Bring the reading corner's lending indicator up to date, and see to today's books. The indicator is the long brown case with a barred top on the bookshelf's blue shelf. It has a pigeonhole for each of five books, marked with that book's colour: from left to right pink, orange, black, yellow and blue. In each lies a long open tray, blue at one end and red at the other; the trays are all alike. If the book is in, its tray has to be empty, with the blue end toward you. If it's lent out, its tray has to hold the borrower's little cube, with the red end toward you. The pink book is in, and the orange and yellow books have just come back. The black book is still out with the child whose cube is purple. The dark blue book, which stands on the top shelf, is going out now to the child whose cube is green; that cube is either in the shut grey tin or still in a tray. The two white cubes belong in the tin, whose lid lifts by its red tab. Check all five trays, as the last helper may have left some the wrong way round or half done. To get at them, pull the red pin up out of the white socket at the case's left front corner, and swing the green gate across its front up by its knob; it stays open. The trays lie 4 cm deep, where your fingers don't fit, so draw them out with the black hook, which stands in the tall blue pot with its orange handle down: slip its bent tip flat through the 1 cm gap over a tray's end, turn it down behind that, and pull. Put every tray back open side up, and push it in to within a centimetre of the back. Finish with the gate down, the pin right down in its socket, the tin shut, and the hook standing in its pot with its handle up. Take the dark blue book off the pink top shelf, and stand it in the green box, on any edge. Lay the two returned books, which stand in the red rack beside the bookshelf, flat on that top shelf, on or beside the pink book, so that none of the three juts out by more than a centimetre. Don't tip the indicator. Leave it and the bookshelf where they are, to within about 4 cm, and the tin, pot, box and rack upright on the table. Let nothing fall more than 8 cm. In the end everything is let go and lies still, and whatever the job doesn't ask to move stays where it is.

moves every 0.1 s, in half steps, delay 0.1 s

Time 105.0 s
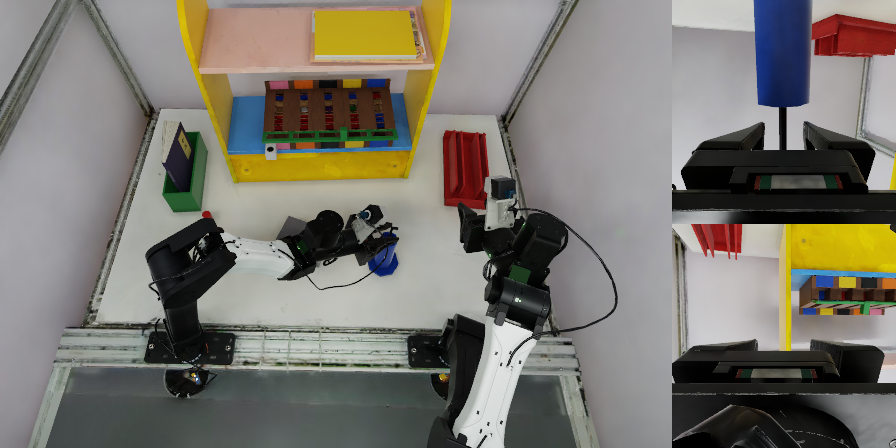C561 R572664351484528595401496484050 L532696358594517530469502595036

R478502497523486471500 L500502500500500500488
R476498497528484465500 L498502500500500500488
R476494497532484460500 L500502500500500500488
R478490499536484458500 L500502500500500500488
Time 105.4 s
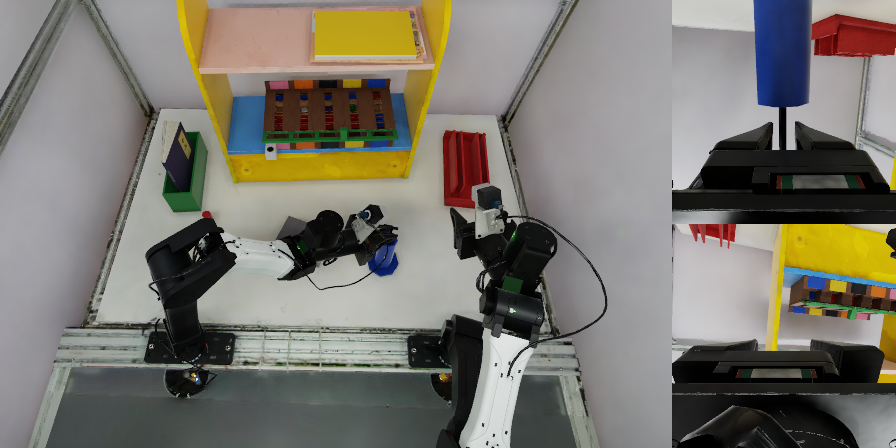C561 R568667350478522595403509476050 L532696358594517530469502595019

R478488499536484456500 L500502500500500500490
R480488499538484456500 L500502500500500500493
R478486499538484456500 L500502500500500500495
R478488499538484458500 L500502500500500500495
